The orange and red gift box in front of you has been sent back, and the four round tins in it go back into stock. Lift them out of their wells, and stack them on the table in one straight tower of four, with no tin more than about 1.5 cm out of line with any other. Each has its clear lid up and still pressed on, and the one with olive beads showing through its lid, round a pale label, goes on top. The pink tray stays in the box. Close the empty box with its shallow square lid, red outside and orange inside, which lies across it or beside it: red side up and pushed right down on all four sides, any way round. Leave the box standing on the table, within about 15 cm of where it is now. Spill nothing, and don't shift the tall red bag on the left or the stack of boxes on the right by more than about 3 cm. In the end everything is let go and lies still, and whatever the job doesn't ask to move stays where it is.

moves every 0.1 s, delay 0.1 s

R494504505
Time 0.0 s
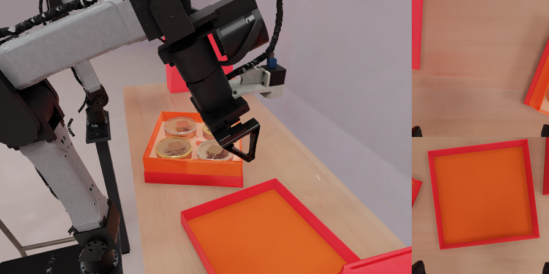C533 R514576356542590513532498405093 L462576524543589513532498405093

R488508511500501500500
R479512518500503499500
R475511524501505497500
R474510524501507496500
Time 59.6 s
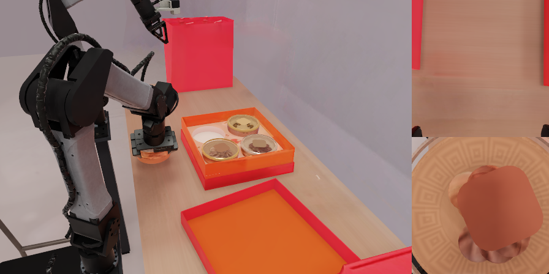C533 R460635428488589543597500526081 L462576524543589513532498405093

R501509499
R501509499
R501509499
R501509499
R501508499
R501505499
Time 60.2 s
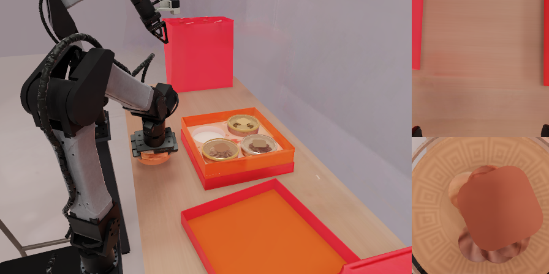C533 R460637427488590542597501526081 L462576524543589513532498405093

hold
hold
hold
hold
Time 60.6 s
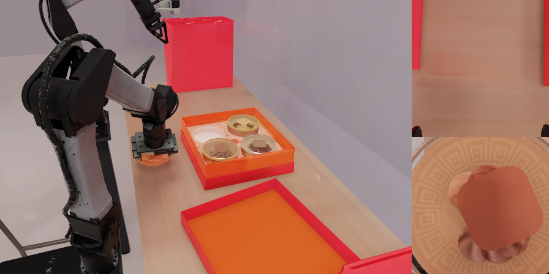C533 R460638427488590543597500526081 L462576524543589513532498405093

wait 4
R499504500
R498508500
R497511500
R497511501
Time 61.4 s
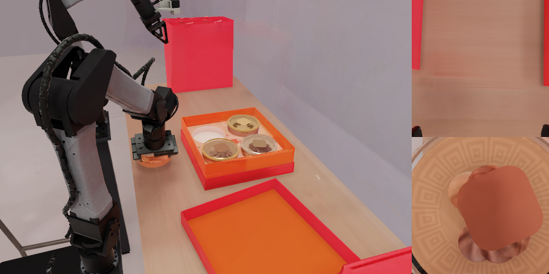C533 R460640427489590542597500526081 L462576524543589513532498405093

R498509502
R499508503
R499506503
R499506502
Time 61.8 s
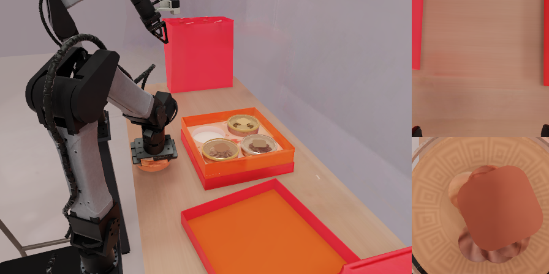C533 R460643427489590542597500526081 L462576524543589513532498405093

R499506502
R499505502
R499503502
R498501501
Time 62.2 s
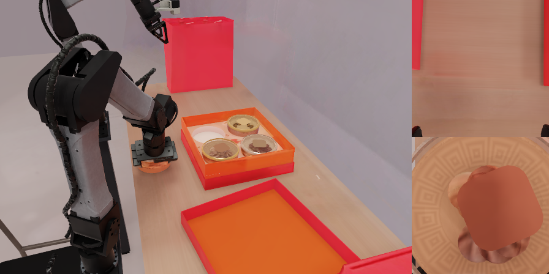C533 R460644427489590543597500526081 L462576524543589513532498405093

R498501500
R498501500
R498501500
R498501500
R498501500
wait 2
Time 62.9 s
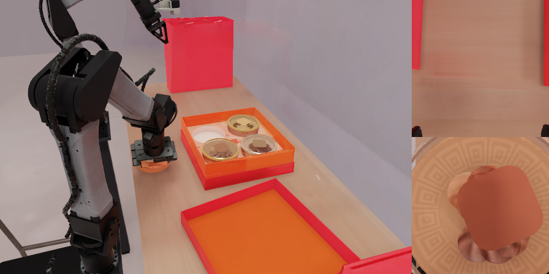C533 R459644427489590543597500526081 L462576524543589513532498405093

hold
R500501499499500500514 L503502496500503500500
R500501499499499500513 L505504491500505500500
R500501499499499500511 L512510481500512499500
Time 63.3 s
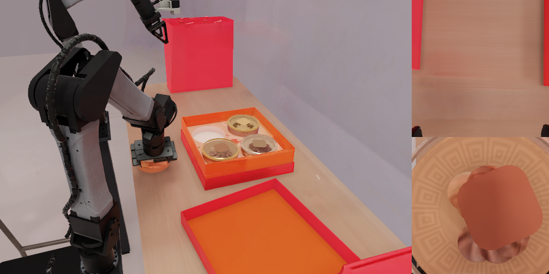C533 R459644427489590543597500526092 L462577523543589512530498405093

L518514471500518499500
R501499497 L522516465500523498500
R502497494 L525514463500525496500
R502497494 L519508473500519496500
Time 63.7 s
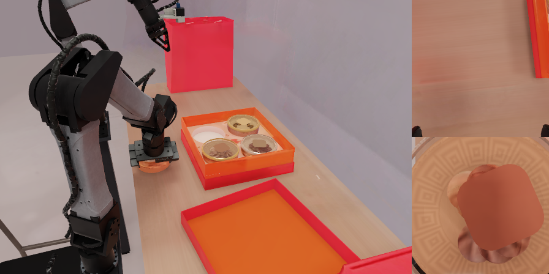C533 R459644427489590543597500526092 L468583513543590502510497401093

R504490485 L520508472499520495500
R505482477 L522510470499522495500
R505482478 L518510473499519497500
R507477474500502501500 L519511473499519497500
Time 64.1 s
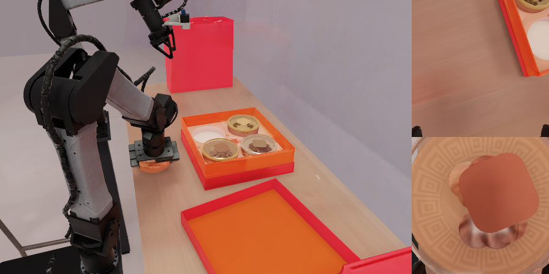C533 R461640424490589544597498525092 L473586505545589494492497400093

R507476469499503502500 L520512472499519497500
R507477467498504502500 L519514472499519498500
R509476464498508502500 L520515470498519498500
R510478462498511503500 L521515470498520498500
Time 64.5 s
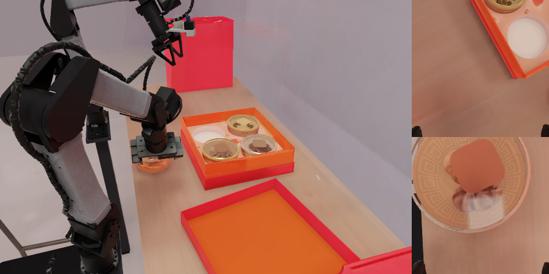C533 R466632416494589546598497518092 L478589497545588486475497403093

R510481462497513503500 L519514471498519498500
R512481461497515503500 L519514470498520498500
R513482460497517503500 L519515469499521498500
R514484462497518503500 L518514469498520498500
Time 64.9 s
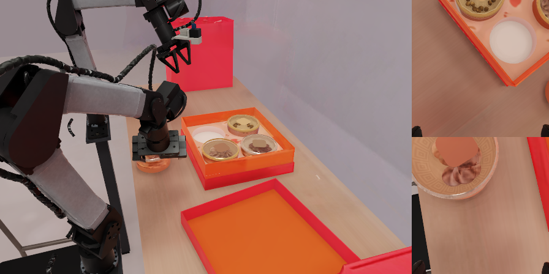C533 R470626408500588547600498505092 L483593490542588478460497408093

R514481462497519503500 L518515468498521498500
R515480461497519503500 L519514468498521497500
R515479464497518502500 L517512469498520497500
R517474465499519501500 L518512468498521497500
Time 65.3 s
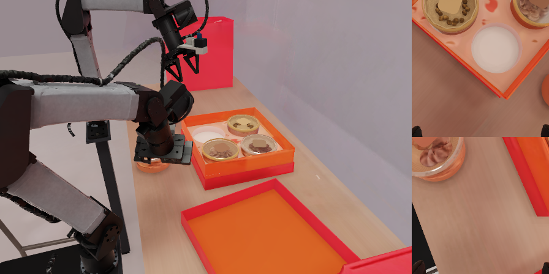C533 R476621398507589545599499485092 L488599482537588470444496417093

R517473465499519501500 L519510467498521497500
R516475466499518501500 L519508469497520496500
R515474466499518501500 L520507468497521496500
R515474465499518501500 L519507467497522496500
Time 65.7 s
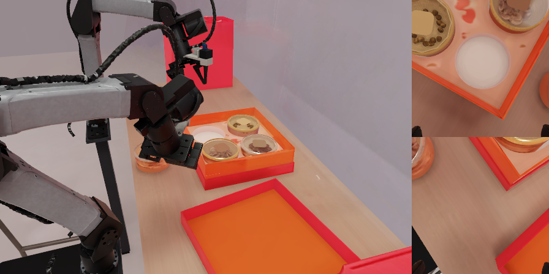C533 R484613388517589542593500464092 L494604473531588463428496431093

R514475466499518501500 L518506468497521496500
R513474466500518500500 L517508466497521497500
R512474465500518501500 L516509466497522497500
R511475467500516501500 L516508468497521497500
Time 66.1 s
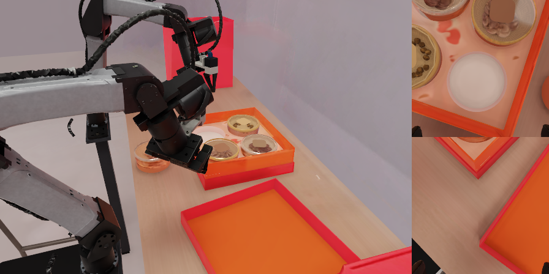C533 R491606378526589538583499444092 L500607465525587457416498446093

R512474468500516500500 L514511467497521498500
R512475469500516501500 L512512467497521499500
R511477471500515501500 L510512468497520500500
R511476470500515501500 L507515468497517501500
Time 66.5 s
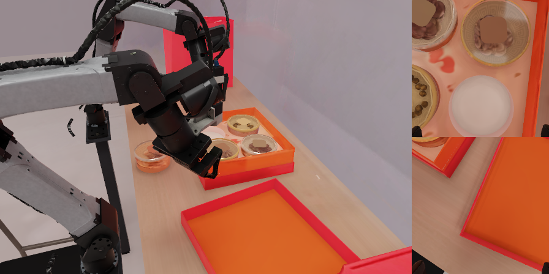C533 R497598368533589532571499429092 L506611456519586453408500461093

R511475469500516501500 L504518470497515501500
R511476470500515501500 L503517472497512501500
R511475470500516501500 L502515476497509501500
R511476469501517501500 L503511481496506500500
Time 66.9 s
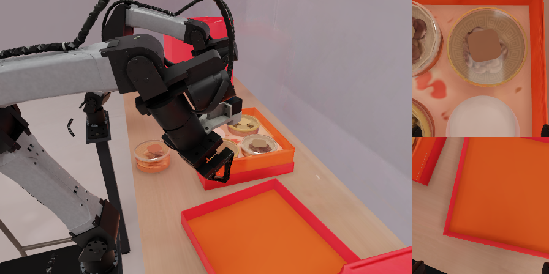C533 R503592360538589527559499419092 L507617451514586452405498470093

R510477470501516501500 L502508484496504500500
R509479473501515501500 L501505487496503500500
R506482478500513501500 L499506489497503501500
R504484481500512501500 L498506491497503502500
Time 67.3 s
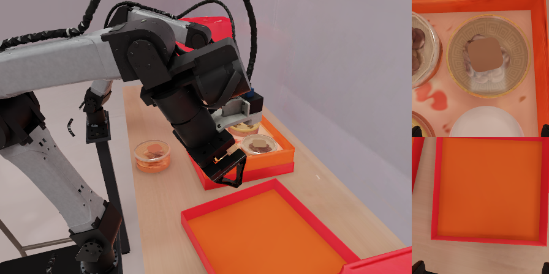C533 R509586351542588520544500410092 L509617449516586451404501471093

R502486483500511501500 L497507492497503503500
R501488485500509501500 L496507492497503503500
R500490488500508501500 L496506492497503503500
R499491489500506501500 L496505492498503502500
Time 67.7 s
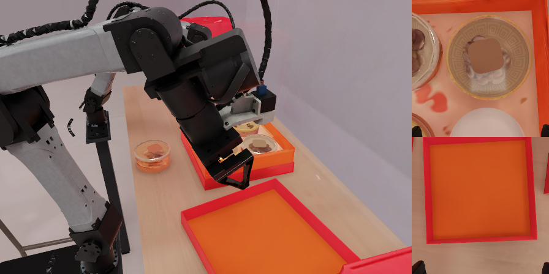C533 R511583348543589517537500407092 L509617448515586451404500471093

R499491489500506501500 L496504492498503502500
R499491489500506500500 L496505492498503503500
R499491490500506500500 L496505493498502502500
R498491491500506500500 L496505493498502502500
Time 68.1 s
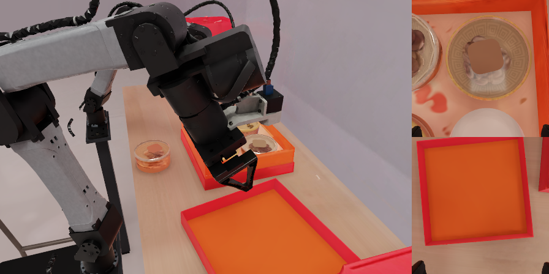C533 R512582345543589516534501406092 L509618448515586451404500471093

R498492492499505500500 L497504493498502502500
R497494494499504500500 L496505493498502503500
R496495495499503500500 L496504493498502503500
R496495496 L496504493498502503500
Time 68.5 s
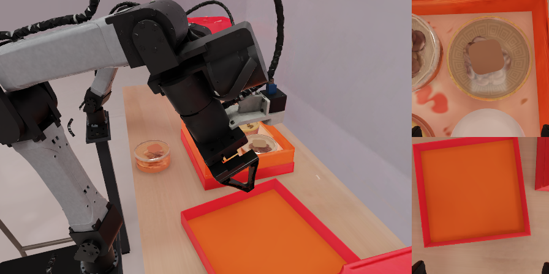C533 R512581345543589515532500405092 L509617448515586450404501471093

R496495496 L496505493498502503500
R496495496 L496504493498502503500
R496495496 L496504493498502503500
R496495496 L496505493498502503500
R496495496 L496504493498502503500
R496496497 L495504493498502503500
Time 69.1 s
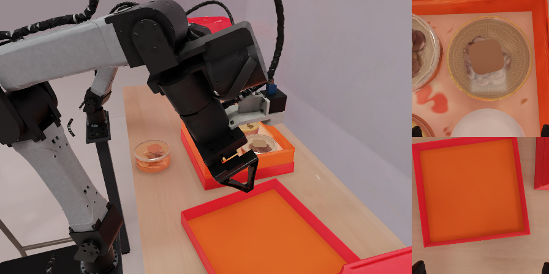C533 R512581344543589514531500405092 L509617448515586450404501471093

R497497498 L496504493498502503500
R498498499 L496505493498502503500
R498498500 L496505493498502503500
R499497500 L496505493498502503500
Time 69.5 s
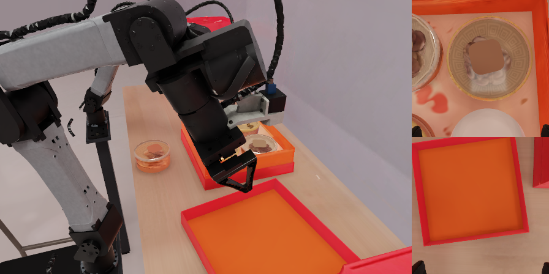C533 R512581344543589514530500405092 L509618448515586450404500472093

R499498499 L496504493498502503500
R499497500 L495504493498502503500
R499498500 L496504494498502503500
R499498500 L496502494498502502500
R499498500 L496502495498502502500
R499498500 L496502495498502502500
R499498500 L496502495498502502500
R499498500 L496502495498502502500
R499498500 L496502495498502502500
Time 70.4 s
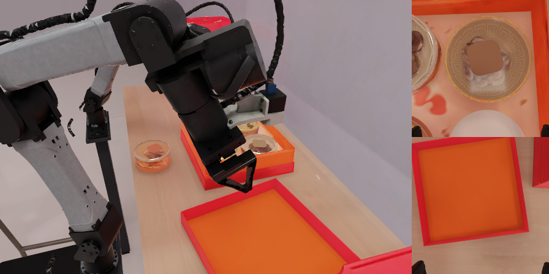C533 R512581344543589514530500405092 L509618448514585450404500472093

R499498500 L497503495498502502500
L497502497
L498501498
hold
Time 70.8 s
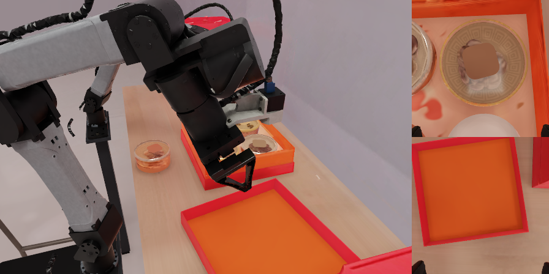C533 R511580344544589513530500405092 L508619447512585448404498473093

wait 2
L500507499
L500514498
L500528496
L500537495
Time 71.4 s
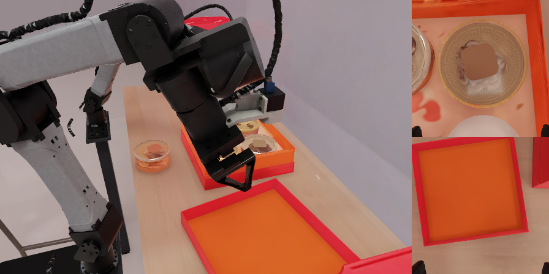C533 R511580344544589513530500405092 L508621446512585448404497474093

L502532496
L505527495500500498500
L507521495
L505520495
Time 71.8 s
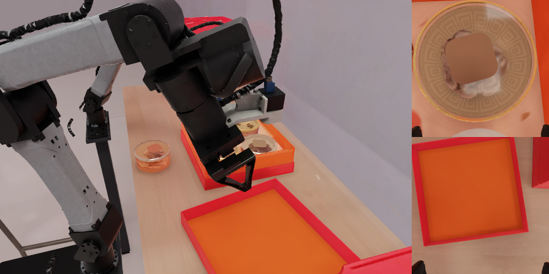C533 R511580344544589513530500405092 L507630445510585448403497475093

L504518496
L504514495
L504510494
L504509494
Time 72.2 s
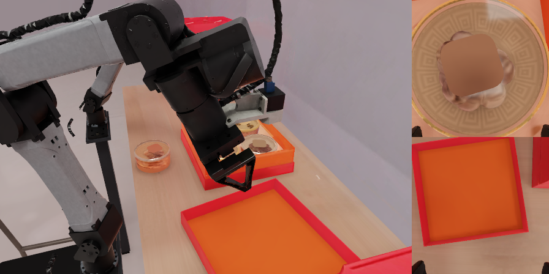C533 R511580344544589513530500405092 L508634443511585448403498477093

L503509494
L503510495
L504509494
L504507497
